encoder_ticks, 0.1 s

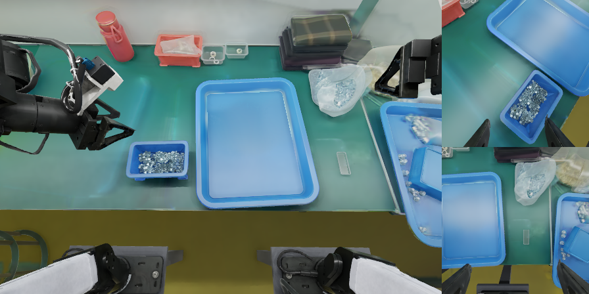R joints -14 78 98 -85 -5 -12, 272 -279 307, 45 0 -89, -1 -100 0, 92. L joints 18 80 63 -62 40 61, 287 211 170, 34 -56 -76, -76 -64 13, 58. Camera 59 3 557, 41 0 -91, 1 -100 0
1893,2932,3164,1083,1987,1915,92,2254,2959,2766,1341,2502,2747,58

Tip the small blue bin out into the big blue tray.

1893,2932,3164,1083,1987,1915,92,2249,3043,2748,1352,2596,2948,51
